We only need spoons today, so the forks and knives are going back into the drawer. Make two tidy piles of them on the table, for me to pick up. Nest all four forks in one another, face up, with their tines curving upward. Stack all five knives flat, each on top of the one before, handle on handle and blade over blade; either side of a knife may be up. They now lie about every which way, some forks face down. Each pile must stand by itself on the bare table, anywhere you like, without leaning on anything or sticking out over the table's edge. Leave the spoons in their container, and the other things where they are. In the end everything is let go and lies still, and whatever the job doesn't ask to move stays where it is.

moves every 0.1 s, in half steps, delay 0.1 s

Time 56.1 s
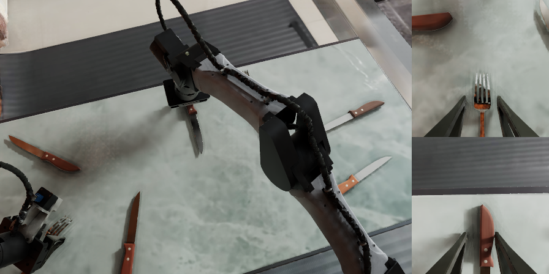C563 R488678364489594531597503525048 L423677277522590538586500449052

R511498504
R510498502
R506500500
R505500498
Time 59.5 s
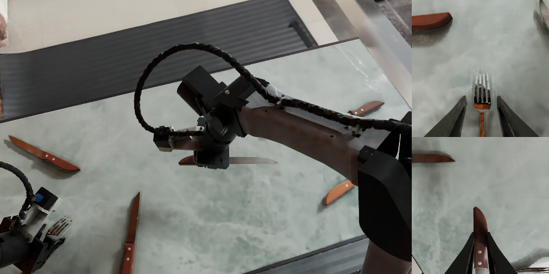C563 R498664311474596497494502600021 L423677277522590538586500449052

R509480315495346513490
R515484320494354510490
R517508355492394510490
R516530391492430510490
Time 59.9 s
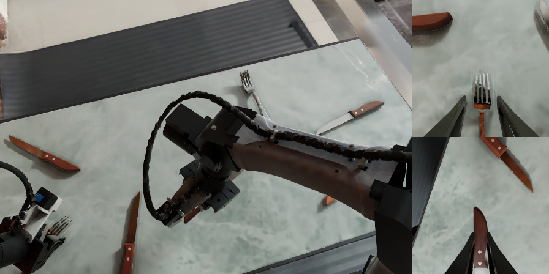C563 R498664286481596479429501570021 L423677277522590538586500449052

R512538436491464507490
R498532467494482510490
R487510484495490513490
R489504483494494510490
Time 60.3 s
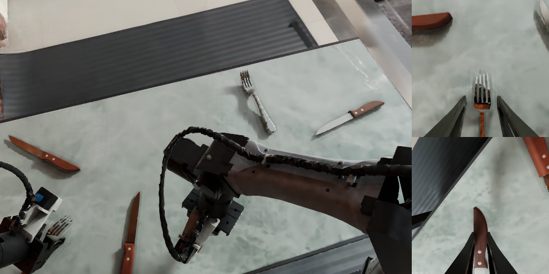C563 R501670278486596475416502554021 L423677277522590538586500449052

R493498480491496507490
R495498479492496505490
R498496478490496505490
R500498477490496503490
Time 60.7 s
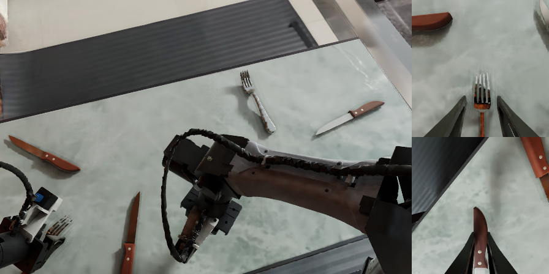C563 R500671278484596476415500553021 L423677277522590538586500449052

R500498477489496502490
R500498477489498502490
R500496477489498502490
R500498477489498502490
R500498477489498502490
R500498477489498502490
R500496477489498502490
R500496477489498502490
R502498479490498503490
R503498480491498501490
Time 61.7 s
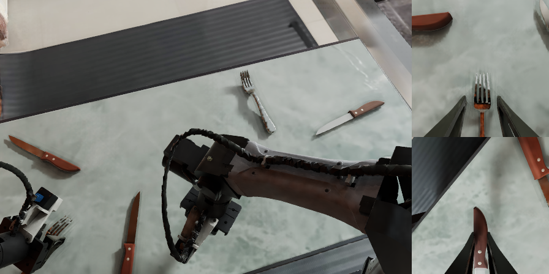C563 R500671278483595475415499553021 L423677277522590538586500449052

R503498480491498501490
R500496483493498502490
R500496483493498502490
R500496483493498502490
R500496483493498502490
R500496483493498502490
